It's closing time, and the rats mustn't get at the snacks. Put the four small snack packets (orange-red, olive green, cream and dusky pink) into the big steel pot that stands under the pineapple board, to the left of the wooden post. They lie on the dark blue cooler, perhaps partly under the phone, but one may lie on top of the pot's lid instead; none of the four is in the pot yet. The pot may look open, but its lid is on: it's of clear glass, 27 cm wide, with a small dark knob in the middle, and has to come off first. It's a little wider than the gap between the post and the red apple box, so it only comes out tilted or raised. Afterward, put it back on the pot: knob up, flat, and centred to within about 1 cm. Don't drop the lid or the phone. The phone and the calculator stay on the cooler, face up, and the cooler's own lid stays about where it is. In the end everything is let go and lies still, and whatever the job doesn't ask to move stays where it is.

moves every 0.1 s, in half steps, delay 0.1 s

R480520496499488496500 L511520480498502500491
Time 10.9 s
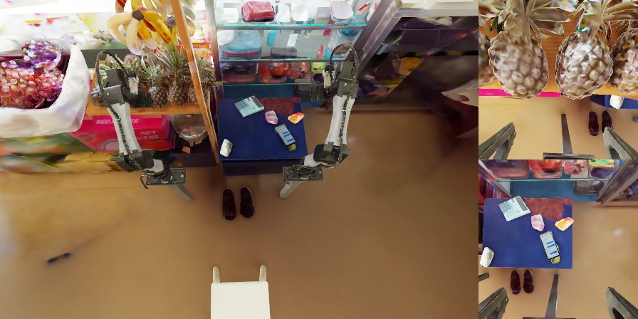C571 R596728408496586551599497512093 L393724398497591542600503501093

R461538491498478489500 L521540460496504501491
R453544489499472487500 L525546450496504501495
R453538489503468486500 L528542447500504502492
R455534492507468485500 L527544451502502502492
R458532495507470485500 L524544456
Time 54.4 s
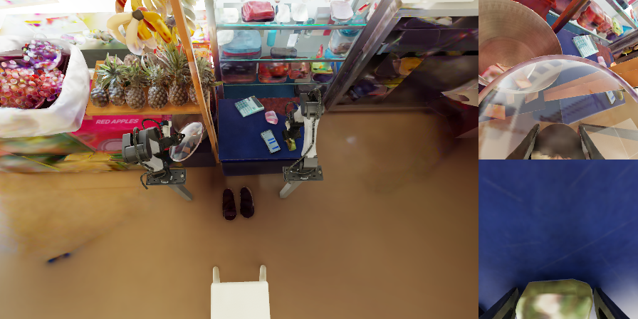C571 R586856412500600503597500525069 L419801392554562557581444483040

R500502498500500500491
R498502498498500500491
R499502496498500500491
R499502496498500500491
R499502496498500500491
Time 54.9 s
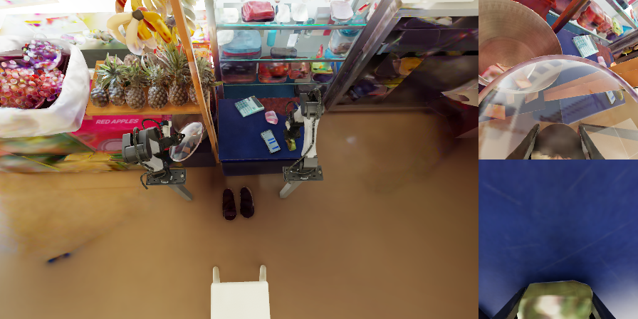C571 R586857412500600503597500525055 L419801392554562557581444483040

R499502496498500500491
R499500496498498500495
R499502496498498500495
R494474499498498500495
R488446499498498500506
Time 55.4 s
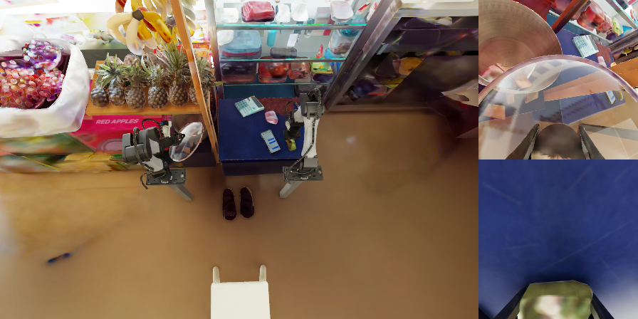C571 R586857412500600503597500525053 L419801392554562557581444483040

R484420500
R481396510
R488412518
R495442511
R500470498
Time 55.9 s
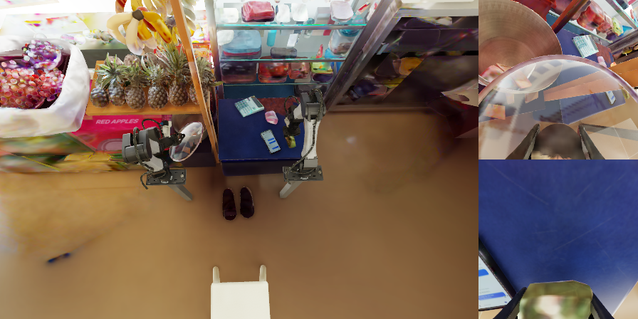C571 R583846413500600503597500526054 L419801392554562557581444483040

R501480494
R500480500
R501480504
R501480506
R500482510
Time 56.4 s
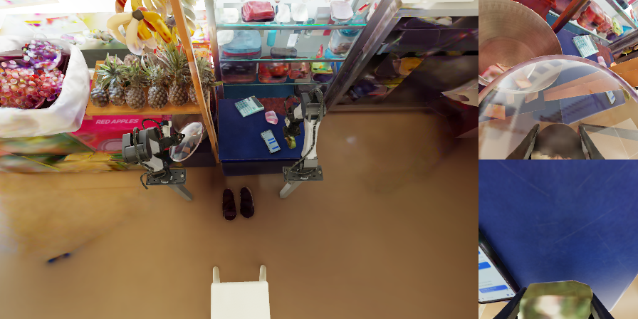C571 R583845412500600500597500525054 L419801392554562557581444483040

R500488510
R501496504
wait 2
R474492508507496506500
R445480516514492509500
R421470525521486515500
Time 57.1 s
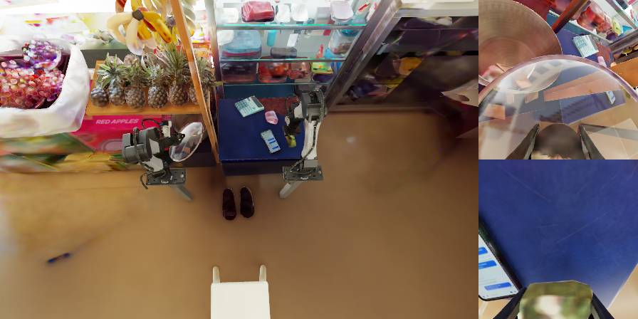C571 R582843412499600502597500526054 L419801392554562557581444483040

R433474532521490515500
R434474538523492515500
R430474540523490515500
R419470539527488518500
R431474534523490515500
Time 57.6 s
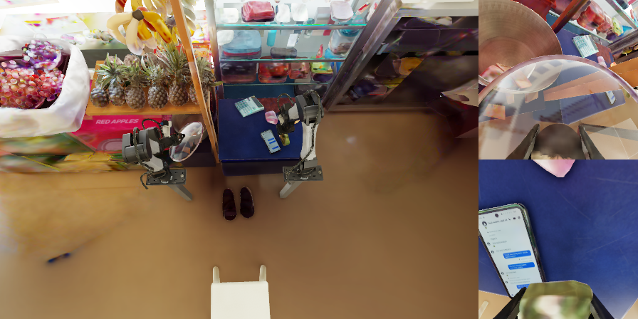C571 R568837415491599512593504536054 L419801392554562557581444483040

R430472540525492518500
R427470543525490518500
R414464546528488521500
R428468539525490518500
R427466543527490518500
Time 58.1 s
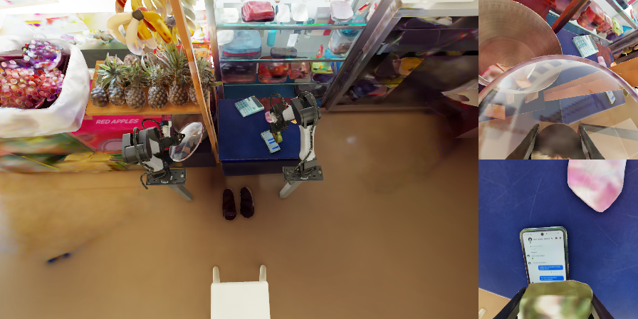C571 R555833418482596522590507544054 L419801392554562557581444483040

R422464546527490518500
R409460547530486521500
R422464544526490520500
R420458554530490521500
R415452559532490524500
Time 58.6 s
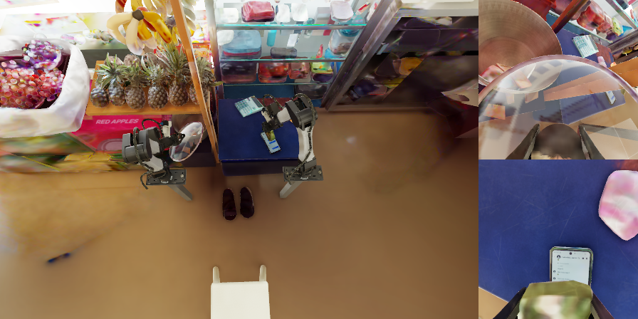C571 R545831420475593528586508551054 L419801392554562557581444483040

R400448564536486524500
R413452560532488524500
R410452562532488524500
R409454559532488524500
R397454559533486526500
